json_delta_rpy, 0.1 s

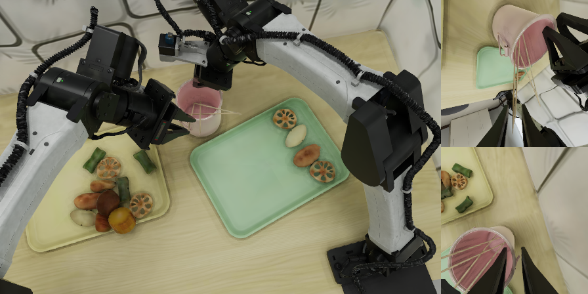R 429 -50 113, 16 46 -87, 94 -33 -1, 23. L 307 -3 185, -8 -65 -75, 59 -64 49, 20. Camera 57 -3 797, 30 -8 -95, -25 -97 0

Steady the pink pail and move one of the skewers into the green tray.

{"right": {"position": {"x": -0.1, "y": -0.2, "z": -0.6}, "rotation": {"roll": 0.0, "pitch": 0.0, "yaw": 0.2}, "grip": 0.19}, "left": {"position": {"x": -0.4, "y": -0.4, "z": 0.1}, "grip": 0.16}}
